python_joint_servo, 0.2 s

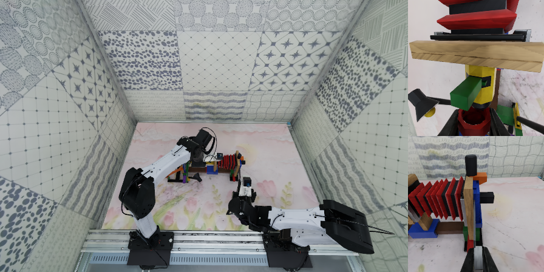R joints 69 75 23 13 67 38, 232 -113 135, 97 -2 -26, -2 -100 -1, 8. L joints -35 100 84 -52 -7 57, 347 83 150, 33 -14 -93, -94 0 -34, 33. Camera -95 65 906, 62 1 -78, 1 -100 0
right.servo_j([1.212, 1.311, 0.399, 0.224, 1.173, 0.657])
right.gripper.move(0.008)
left.servo_j([-0.615, 1.749, 1.475, -0.915, -0.114, 1.001])
left.gripper.move(0.033)

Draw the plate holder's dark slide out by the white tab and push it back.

right.gripper.move(0.000)
left.servo_j([-0.611, 1.761, 1.459, -0.916, -0.124, 1.008])
left.gripper.move(0.000)
